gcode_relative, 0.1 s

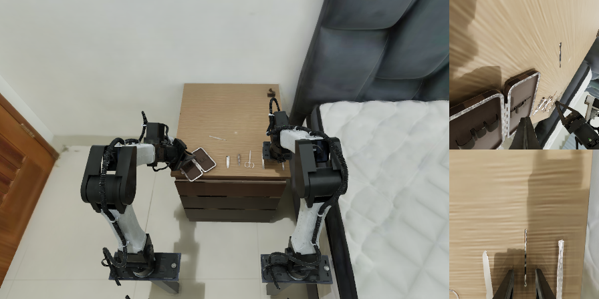R 398 -195 495, 28 -1 -96, -4 -100 0, 22. L 382 115 523, 38 -63 -67, 51 -46 72, 0. Camera -157 -20 1374, 56 1 -83, 2 -100 0

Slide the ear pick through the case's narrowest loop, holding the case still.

T1 G91 G1 X0.0 Y0.0 Z0.0 A0.0 B0.0 C0.0 S23.1
T2 G91 G1 X0.3 Y-0.2 Z-0.4
